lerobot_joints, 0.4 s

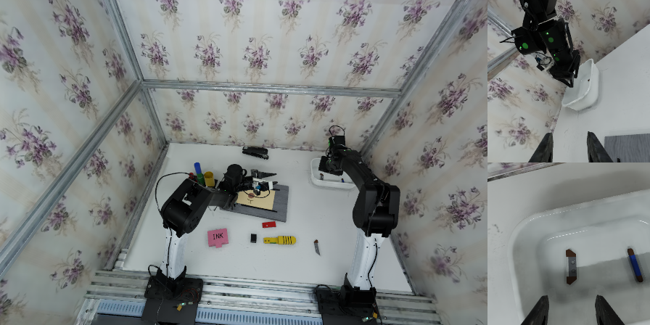R joints 1 125 105 -42 9 15, 535 -308 108, 48 -14 -86, -27 -96 0, 41. L joints -28 118 60 55 45 48, 401 -40 177, 29 -95 -3, -67 -18 -72, 32. Camera -127 58 889, 65 4 -76, 7 -100 1
{"right_j1.pos": 1.4, "right_j2.pos": 124.8, "right_j3.pos": 104.5, "right_j4.pos": -41.5, "right_j5.pos": 8.7, "right_j6.pos": 15.4, "right_grip.pos": 44, "left_j1.pos": -28.1, "left_j2.pos": 117.5, "left_j3.pos": 59.9, "left_j4.pos": 54.6, "left_j5.pos": 44.9, "left_j6.pos": 47.9, "left_grip.pos": 34}

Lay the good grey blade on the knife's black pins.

{"right_j1.pos": 2.2, "right_j2.pos": 114.2, "right_j3.pos": 92.5, "right_j4.pos": -42.9, "right_j5.pos": 7.2, "right_j6.pos": 13.7, "right_grip.pos": 44, "left_j1.pos": -28.1, "left_j2.pos": 117.5, "left_j3.pos": 59.9, "left_j4.pos": 54.6, "left_j5.pos": 44.9, "left_j6.pos": 47.9, "left_grip.pos": 34}
